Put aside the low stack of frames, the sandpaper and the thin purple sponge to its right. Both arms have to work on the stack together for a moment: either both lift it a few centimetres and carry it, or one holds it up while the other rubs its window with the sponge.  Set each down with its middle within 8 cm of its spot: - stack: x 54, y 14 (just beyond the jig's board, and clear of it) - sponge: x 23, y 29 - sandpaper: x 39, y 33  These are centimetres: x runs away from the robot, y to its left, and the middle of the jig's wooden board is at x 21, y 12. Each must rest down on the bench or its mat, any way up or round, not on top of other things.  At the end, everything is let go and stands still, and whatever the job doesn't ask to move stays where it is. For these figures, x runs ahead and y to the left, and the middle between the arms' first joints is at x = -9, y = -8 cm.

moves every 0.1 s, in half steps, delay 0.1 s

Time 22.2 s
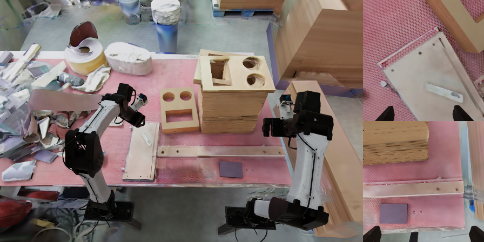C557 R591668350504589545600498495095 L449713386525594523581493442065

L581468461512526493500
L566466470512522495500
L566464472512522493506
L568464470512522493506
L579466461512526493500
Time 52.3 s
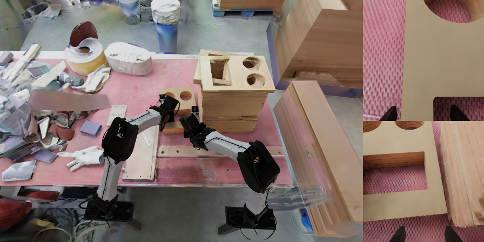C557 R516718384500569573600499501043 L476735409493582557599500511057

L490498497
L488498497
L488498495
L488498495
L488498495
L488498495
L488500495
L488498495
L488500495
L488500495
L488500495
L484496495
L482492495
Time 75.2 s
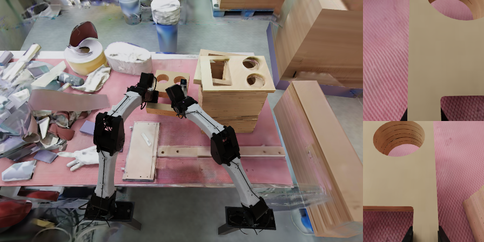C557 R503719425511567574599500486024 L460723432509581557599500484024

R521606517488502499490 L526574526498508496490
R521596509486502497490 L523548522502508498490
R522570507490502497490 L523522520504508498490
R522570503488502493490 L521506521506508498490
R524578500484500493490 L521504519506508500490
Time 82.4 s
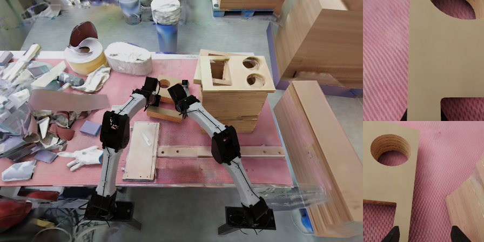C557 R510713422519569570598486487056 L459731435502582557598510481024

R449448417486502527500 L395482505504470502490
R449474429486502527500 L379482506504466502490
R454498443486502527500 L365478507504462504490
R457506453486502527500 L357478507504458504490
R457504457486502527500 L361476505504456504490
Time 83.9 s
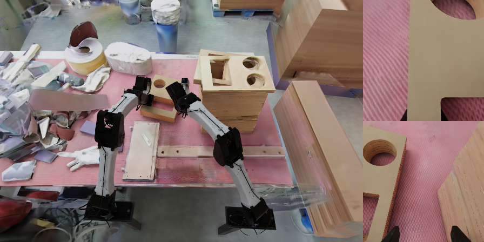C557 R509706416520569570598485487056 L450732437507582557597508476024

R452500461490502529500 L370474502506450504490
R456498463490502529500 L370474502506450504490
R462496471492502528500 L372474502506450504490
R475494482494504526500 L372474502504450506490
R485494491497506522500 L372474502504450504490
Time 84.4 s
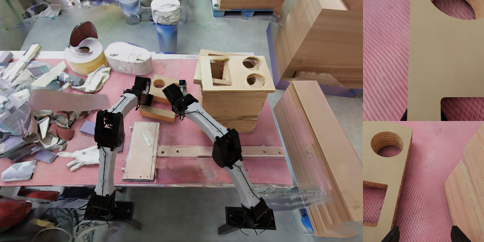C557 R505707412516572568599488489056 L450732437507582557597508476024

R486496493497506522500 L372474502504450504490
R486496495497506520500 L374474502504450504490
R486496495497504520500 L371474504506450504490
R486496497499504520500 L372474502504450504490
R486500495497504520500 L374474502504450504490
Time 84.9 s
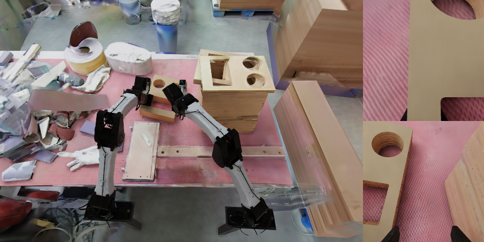C557 R505706412516572567599489488056 L450732437507582557597508476024

R486500495497504520500 L374474502504450504490
R486502495497504520500 L374474502506450504490
R486502497497504520500 L372474502506450504490
R486502497497504518500 L371474504504450504490
R486500497497504518500 L374476502504450504490
R486500497497504518500 L374474502504450504490
R500500500500500500500 L500500500500500500490
R500500500
L492498501
R496502498500502506500 L484500503
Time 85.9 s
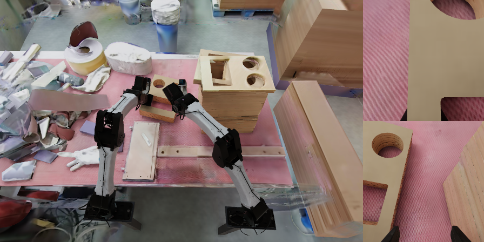C557 R506705412517571568598486490056 L450732437507582557597508476024

R494504498499504508500 L484500501
R494504498499504510500 L484500501
R492504497499504512500 L484500501
R492506497497504512500 L484500501
R492506497497504512500 L484502501
R492506497499504512500 L476496502500492498490
R492504497499504512500 L470490502500488498490
R490506497499504512500 L456484503500484498490
R492504497499504512500 L442478504502478498490
R492504497499504512500 L422472505502472498490
R492506497499504512500 L399468506502466498490
R492506497499504512500 L379466506502458498490
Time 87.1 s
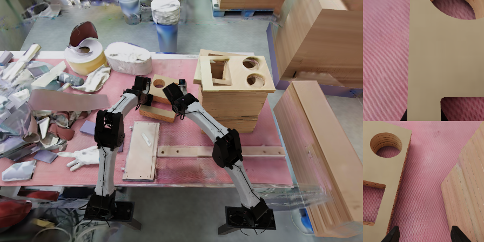C557 R506705412518571568598484490056 L449732437507582557597509476024

R492506497499504512500 L359466507504450498490
R492506497499504512500 L343464508504444498490
R492506497499504512500 L353464507506444500490
R490504499499504512500 L343462508506438500490
R490500499499502512500 L359460509508440501490
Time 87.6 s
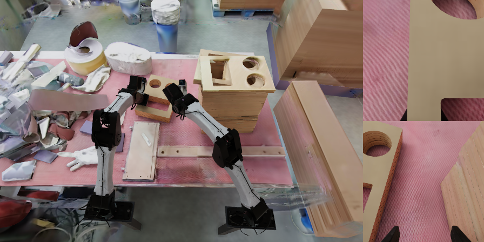C557 R506706412518571568598485489056 L442732437507583555597508477024

R490500499499502510500 L371460508510442501490
R492500499499500508500 L361458511510436501490
R492498501499500508500 L349456510512432501490
R492498499500500506500 L351456510512432501490
R492498499500500506500 L353456511512434501490
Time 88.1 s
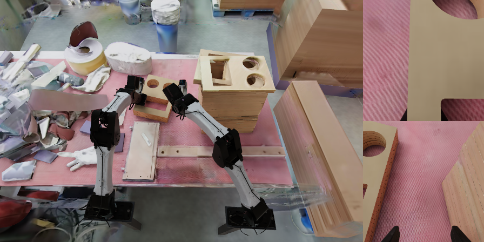C557 R506706412518572568598487489056 L440733437506584555597507478024

R494498500500500506500 L359456511512434501490
R494498500500500506500 L355456513514432501490
R492498499500500506500 L363454513514434501490
R492498499500500506500 L365454513514436501490
R494498500500500506500 L357454513514434501490
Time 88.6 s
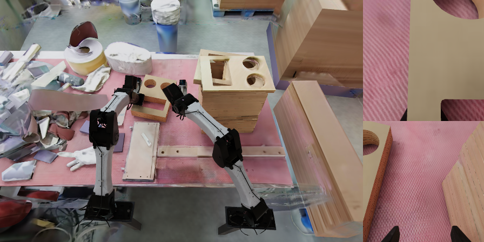C557 R506706412518572568598487489056 L437733437505584554598507481024

R494498500500500506500 L357454513514434501490
R494498500500500506500 L359454513514434503490
R492498499500500506500 L363454513514436503490
R492498499500500506500 L361452515516436503490
R494498500 L363452515516438503490
R494498500 L365452513516438503490
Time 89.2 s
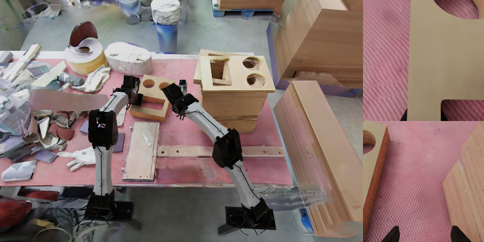C557 R506706412517572568599487489056 L435733437504584554598507482024

R494498502 L365452515516438503490
R494498502 L359452515516436503490
R494498500 L359452515516436503490
R494498500 L361452515516436503490
R494498502 L361452515516436503490
R494498502 L361452515516438503490
R494498500 L363452515516438503490
R494498500 L365452515516438503490
R494498500 L365450515516438503490
R494498500 L361450515516438503490
R494498502 L361450515516438503490
R494498500 L361450515516438503490
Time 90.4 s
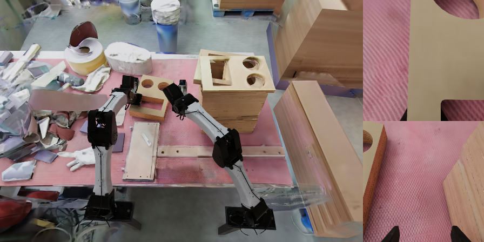C557 R505706411517572567599488489056 L433733437503584553598507483024

R496498502 L363450515516438503490
R496498502 L363450515516438503490
R496496502 L365450515516438503490
R498496502 L363450515516438503490
R498496502 L363450515518438503490
R498496502 L363450515516438503490
R498496502 L365450515516438503490
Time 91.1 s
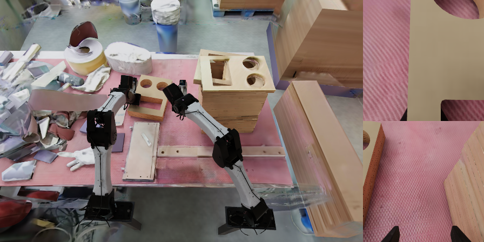C557 R505706411516572567599488489056 L431733437503585553599506484024

R498496502 L367450515518438503490
R498496502 L371450516518438503490
R498496502 L371450516518440503490
R498496502 L371450516518440503490
R498496502 L371450516518438503490
R498496502 L371450516518440503490
R498496502 L371450516518440503490
L371450516518438503490
L371450516518440503490
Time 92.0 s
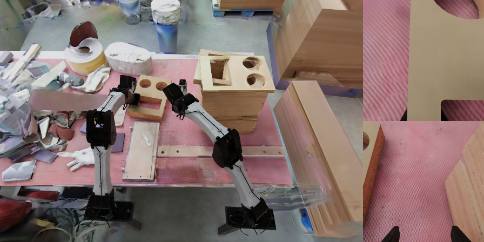C557 R505705412516572568599489489056 L431733437503585553599506484024

L371450516518438503490
L371450516518440503490
L500500500500500500490
hold
L492498501
R500504500 L490498501
R500504500 L490498501
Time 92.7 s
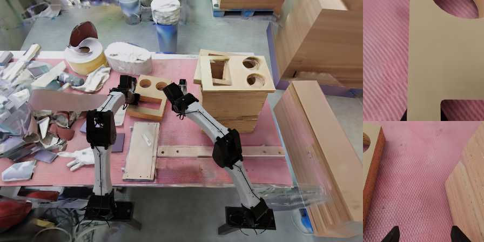C557 R505705412515572568599490489056 L431733437503585553598507484024

R500504500 L491498511507494492490
R502506498 L491496521511494485490
R502508498 L493524510503494480490
R502508498 L496550500498492476490
R502508498 L509568487489490479490
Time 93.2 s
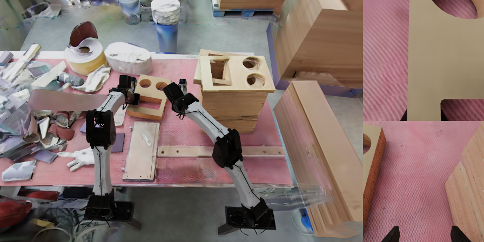C557 R505705412515572568599490488056 L431733437505584554598506483024

R502508498 L520580477485490481490
R502508498 L526586470481488485490
R502508498 L524586469481488485490
R502508498 L528592464477488486490
R502508498 L537596460475488486490
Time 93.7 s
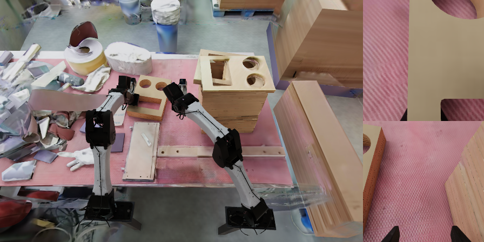C557 R505705412515572568599490489056 L431734437506584554598504483024

R502508498 L541600457475488486490
R500506498 L545604455473488486490
L549608451471488486490
L553610449471488488490
L557614448469488488490
L560618444469488488490
L560616446469488488490
L562618446469488488490
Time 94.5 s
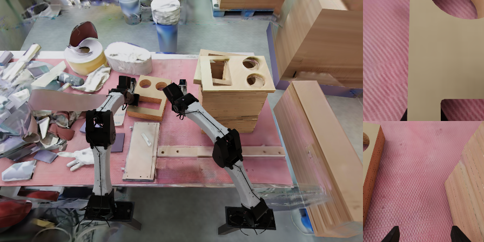C557 R505705412516572568599489489056 L431734437506584553599504483024

L560616446469490488490
L560616446469490488490
L559616448469490488490
L559616448469490488490
L559614448469490488490
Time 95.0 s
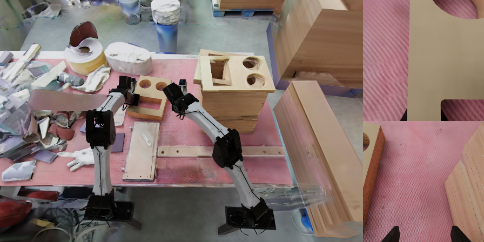C557 R505705412516572568599489489056 L431734437505585553599504484024

L559614448469492488490
L559614448471492488490
L559614448471492488490
L557614448471492488490
L559614448471492488490
L559614448471492488490
L559614448471492488490
L559614448471492488490
L559614448471492488490
L500500500500500500490
hold
L504504498
L506506498
L505524486492500499531
L504542472484500501531
L504538470484498499526
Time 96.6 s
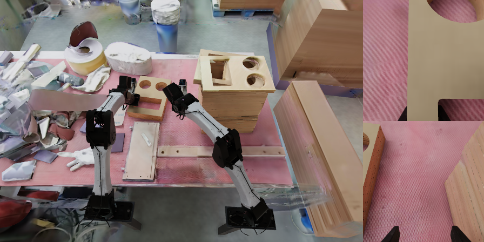C557 R505705412516572568599489489056 L431731440505582557598507481053

L503560450472492494500
L504540444468490492500
L504514438467490490500
L503482424465488490500
L502466410461488489500
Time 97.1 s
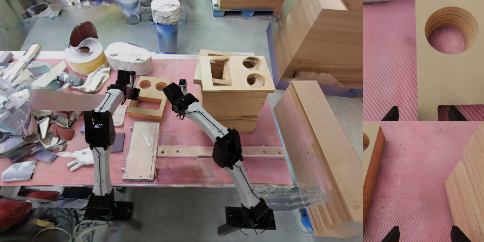C557 R505705412516572568599489489056 L431718442504578562597511480053

L501470396459488489500
L501486388455488489500
L503544396448488491500
L504590414446488491500
L503624430446488491500
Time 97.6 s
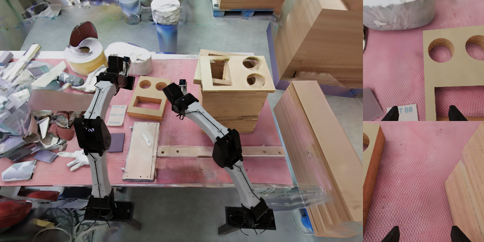C557 R505705412516572568599489489056 L431692435504574567597512481053

L502638436446488491500
L502634442449488489500
L504632444451488489500
L504630444451488489500
L503628446453488489500
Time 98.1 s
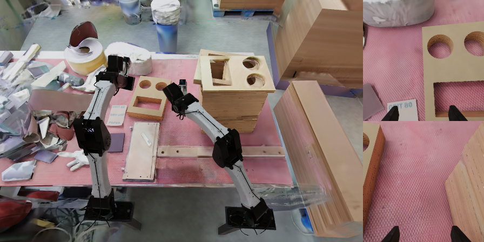C557 R505705412516572568599489489056 L431693434504576565597511480053

L503628446453488489500
L503628446453488489500
L503628446453488489500
L503628446453488489500
L503624450455488489500
L503608456460490491500
L502582466468492492500
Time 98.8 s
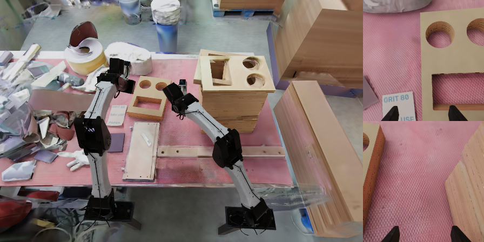C557 R505705412516572568599489489056 L430702430504583556598508481053

L502552474478492493500
L503540478482494493500
L501540480482494495500
L501540480482494495500
L501540480482494495500
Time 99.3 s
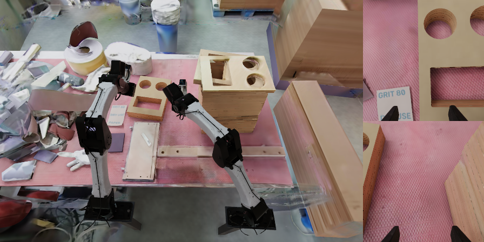C557 R505705412516572568599489489056 L431704429504584554598507482053

L501538480484494495500
L501538482484494495500
L501538482484494495500
L501538482484494495500
L501538482484494495500
L501538482484494495500
L501536484486494495500
L501528486488496495500
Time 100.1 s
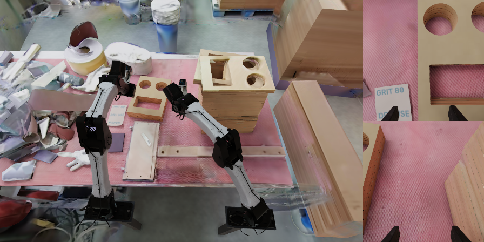C557 R505705412516572568599489489056 L431706428504586551598505483053

L501516490492498497500
L500510494
L500506496
L500506498
hold
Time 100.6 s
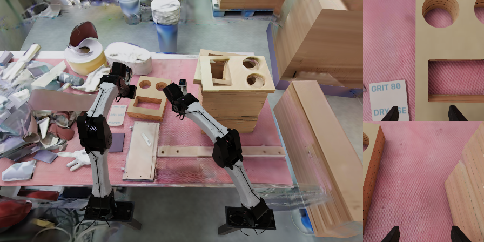C557 R505705412516572568599489489056 L431708427504588548599504483053

hold
hold
hold
hold
hold
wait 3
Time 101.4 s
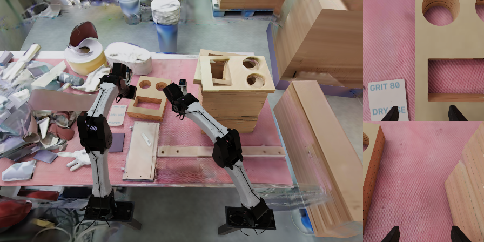C557 R505705412516572568599489489056 L431709427505588547599504484053

hold
hold
hold
hold
hold
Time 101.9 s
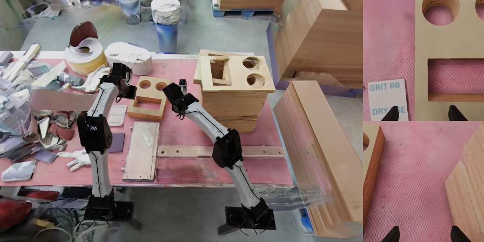C557 R505705412516572568599489489056 L431709427505588547599504484053

done
